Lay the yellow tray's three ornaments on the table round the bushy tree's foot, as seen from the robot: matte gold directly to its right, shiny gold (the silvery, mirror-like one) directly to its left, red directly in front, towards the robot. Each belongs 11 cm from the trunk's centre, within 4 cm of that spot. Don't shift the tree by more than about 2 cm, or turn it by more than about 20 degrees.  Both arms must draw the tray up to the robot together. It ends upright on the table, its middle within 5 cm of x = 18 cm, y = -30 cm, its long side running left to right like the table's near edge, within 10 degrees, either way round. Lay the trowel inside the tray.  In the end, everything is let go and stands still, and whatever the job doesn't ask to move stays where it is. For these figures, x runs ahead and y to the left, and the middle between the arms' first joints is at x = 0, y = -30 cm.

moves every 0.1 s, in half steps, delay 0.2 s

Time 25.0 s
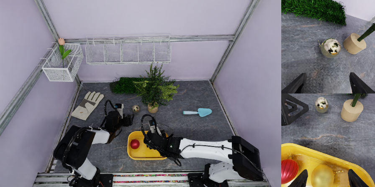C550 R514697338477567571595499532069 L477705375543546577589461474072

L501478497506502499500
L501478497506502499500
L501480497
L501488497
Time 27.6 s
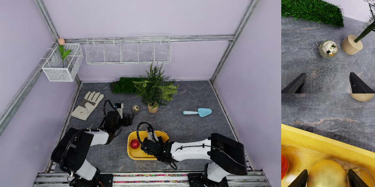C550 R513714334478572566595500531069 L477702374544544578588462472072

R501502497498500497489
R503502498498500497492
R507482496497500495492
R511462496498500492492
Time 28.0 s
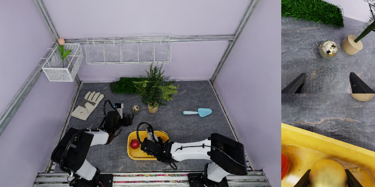C550 R512714334478572566595500532057 L477702374544544578588462472072

R511422496498500492490
R505382497
R495368503503500505490
R493380504502500508490
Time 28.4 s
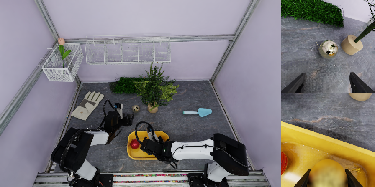C550 R514710333481574564595496532057 L477702374544544578588462472072

R505432502
R511468499
R511484499
R505482502
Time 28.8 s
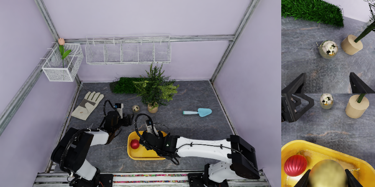C550 R511695334478572565595500532057 L477702374544544578588462472072

R501478502
R499476503
R497476504503502505490
R496478505503502505490
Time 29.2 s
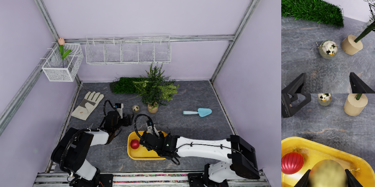C550 R513695334480574564595497532057 L477702374544544578588462472072

R497486504
R501496502
hold
hold
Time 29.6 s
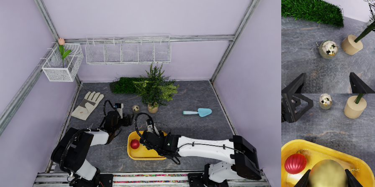C550 R512692334479573565595499532057 L477702374544544578588462472072

R511498508502500503505 L500506491497504506500
R518496513504498507500 L501510481492508514500
R543496520507498512500 L504506466489516525500
R560500526505496513500 L506498453487524535500
R571504529506494515500 L508488448488530541500
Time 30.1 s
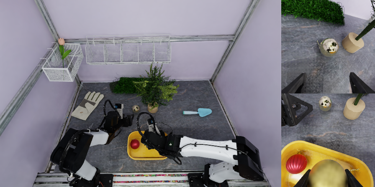C550 R512691334477572566595501531057 L476703373544546577589463472072

R567500529507492517500 L513484445488534544500
R563502527507490517500 L512486443485534547500
R558502525507488517500 L509492438483534548500
R555504524505486518500 L504494438483532548500
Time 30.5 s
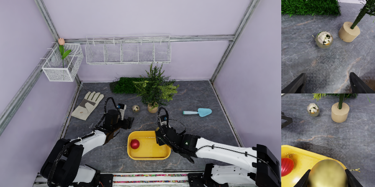C550 R527690339473567569595509528057 L477699366544557569590478461072

R554504523505486518500 L499494436484530550500
R552502524505484518500 L496492438485530552500
R549500523508482518500 L494486439485530552500
R549498526510482517500 L491486443487530551500
